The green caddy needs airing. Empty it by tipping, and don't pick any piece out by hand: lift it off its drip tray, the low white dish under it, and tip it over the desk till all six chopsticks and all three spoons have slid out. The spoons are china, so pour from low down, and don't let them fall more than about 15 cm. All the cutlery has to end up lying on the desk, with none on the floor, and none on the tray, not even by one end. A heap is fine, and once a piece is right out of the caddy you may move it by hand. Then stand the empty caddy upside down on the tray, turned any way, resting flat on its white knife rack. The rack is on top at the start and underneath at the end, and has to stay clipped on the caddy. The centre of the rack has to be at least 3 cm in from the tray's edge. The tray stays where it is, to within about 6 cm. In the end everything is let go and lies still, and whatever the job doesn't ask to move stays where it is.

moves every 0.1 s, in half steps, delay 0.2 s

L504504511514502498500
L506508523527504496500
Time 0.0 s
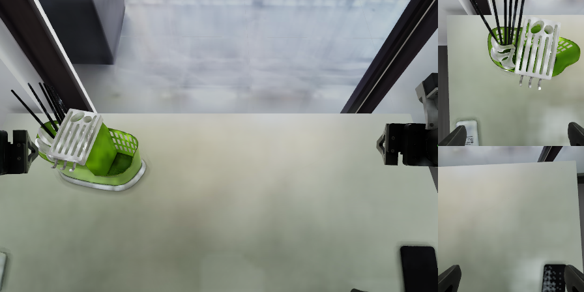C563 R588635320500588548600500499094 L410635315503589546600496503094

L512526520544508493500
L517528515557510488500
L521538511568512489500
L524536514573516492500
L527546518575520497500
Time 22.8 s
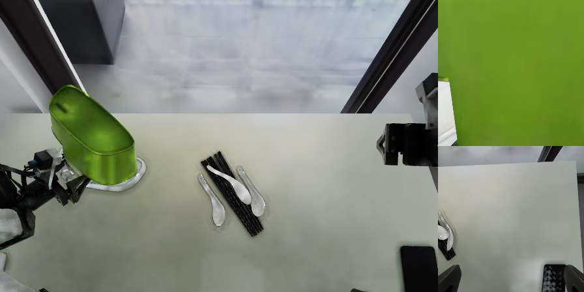C563 R588635320500588548600500499094 L420694337566521572574498433075

L496480509509500504490
L496480509509500504490
L494482513512502499490
L489484517516504495490
L486498520517506493490
L483516521512506490490
L483520521509502491490
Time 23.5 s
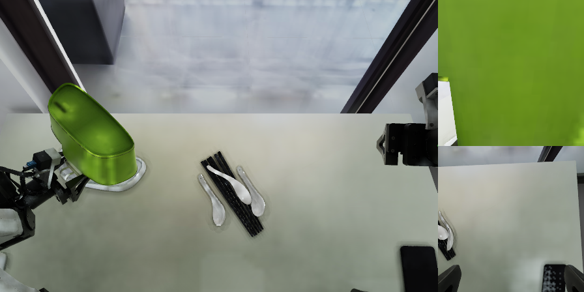C563 R588635320500588548600500499094 L420692337568517571572501431075

L487520518509502496490
L488520514506500496490
L490522511
L489522508497494496490
L489520508493492496490
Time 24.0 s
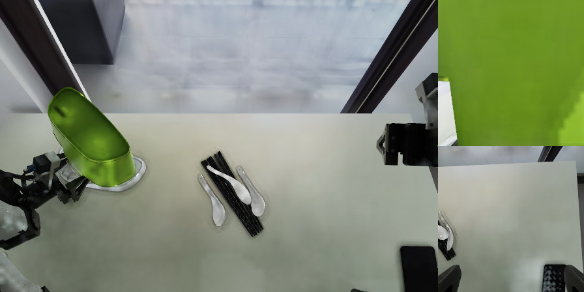C563 R588635320500588548600500499094 L419698339571511569570501428075

L490522506489490495490
L490524506486490493490
L490526506485490495490
L490528506483490494490
L490528506483490494520
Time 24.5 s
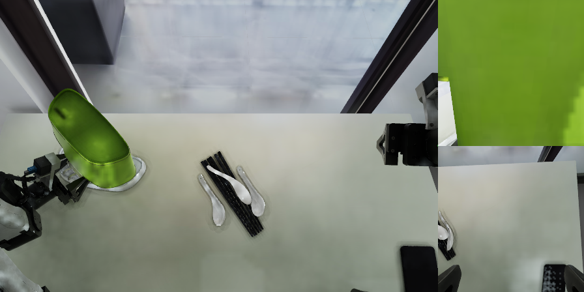C563 R588635320500588548600500499094 L418699339572510569569502428075

L490528506483490494520
L490528506483488494516
L490528506483490494500
L490528506483490494500
L490528506483488494500
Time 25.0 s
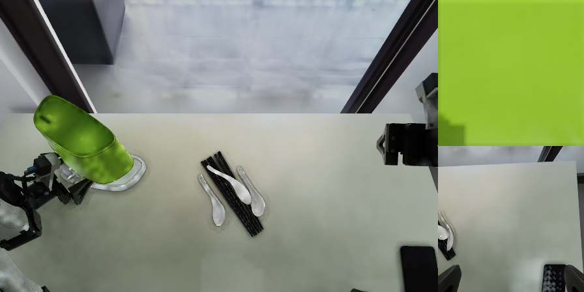C563 R588635320500588548600500499094 L418699339572510569569502428093

L488534489481486493500
L485538472480482490500
L474538462480476490500
L464536460480474490500
L454518461484470492500
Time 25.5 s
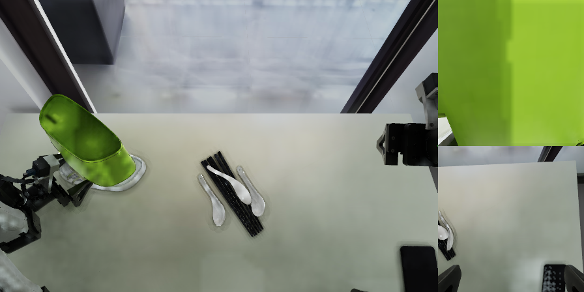C563 R588635320500588548600500499094 L417700337570510570571501429093

L449502459487466494500
L454492454487468494500
L459480457487470494500
L468482466491476496500
L479492471491482496500
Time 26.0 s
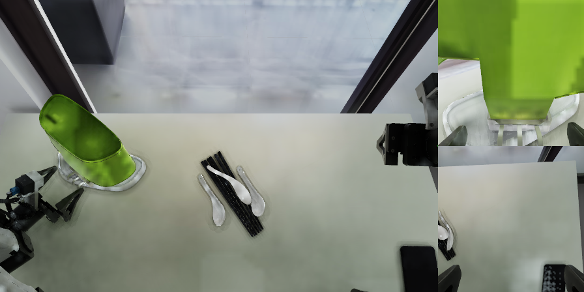C563 R588635320500588548600500499094 L409698328559511580581499441093

L488512483488488492500
L496520489487490491500
L498522495487490491500
L498522495487490491500
L497522496487490491500
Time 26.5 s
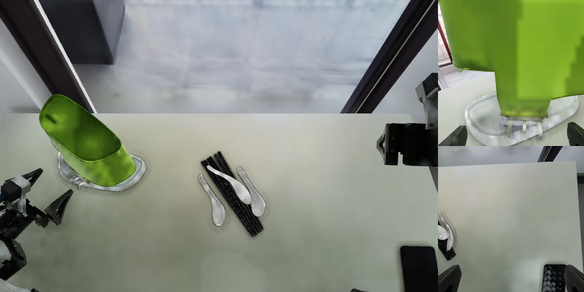C563 R588635320500588548600500499094 L406693325554509584584503446093

L497522496487490491500
L497522496487490491500
L496522496487490491500
L497522496487490491500
L497522496487490491500
L496522496487490491500
L496522496487490491500
L495522497487490491500
L495522497487490491500
L495522497487490491500
L496522498487490491500
L495522497487490491500
L495522497487490491500
L495522497487490491500
L495522497487490491500
L495520497486490493500
L494520499487490494500
L494520499488490492500
L494518499487490494500
L494518499487490494500
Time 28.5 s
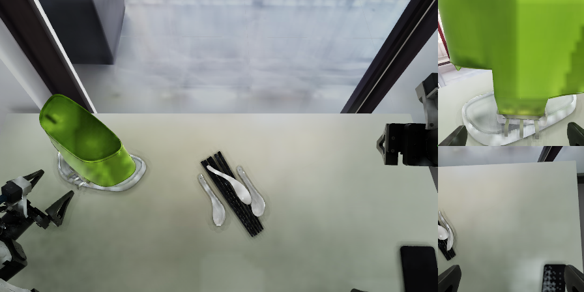C563 R588635320500588548600500499094 L406694324554509583584502445093

L494518499487490494500
L494518499489490495500
L494518499489490495500
L494518499489490495500
L494516499489490495500
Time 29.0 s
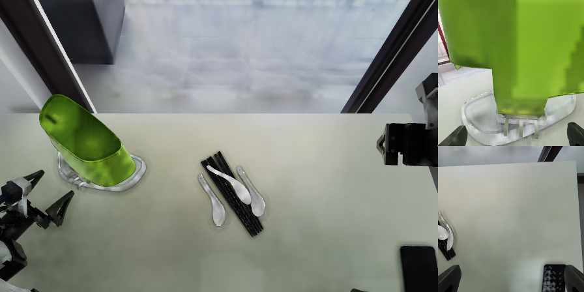C563 R588635320500588548600500499094 L406694324554510583584501445093

L494516499489490495500
L494518499489490495500
L494518499489490495500
L494516499489490495500
L494516499489490495500
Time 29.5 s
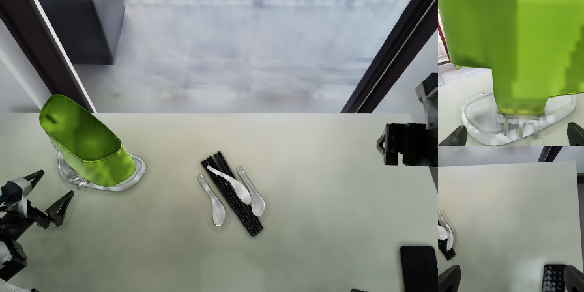C563 R588635320500588548600500499094 L406694324554510583584501445093

done
